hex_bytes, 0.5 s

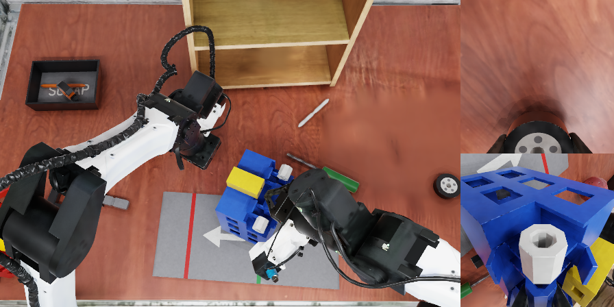R 79 699 199, -45 74 49, -69 -64 34, 20. L -64 830 342, 11 98 19, 86 0 -50, 51. Camera 855, 0 93 37, 100 0 0

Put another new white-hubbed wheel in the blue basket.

8977FE8487E285D7AAFFF7DB7FE8748077F9809E52
